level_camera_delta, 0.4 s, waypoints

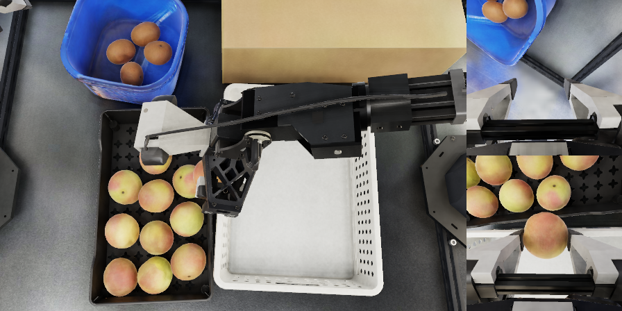R -19 566 135, -24 97 -6, 9 8 99, 50. L -330 508 368, 24 87 44, -84 41 -35, 61. Camera 691, 2 96 28, 100 -2 0

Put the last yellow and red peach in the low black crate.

R365510558512491515493 L500500500500500500499
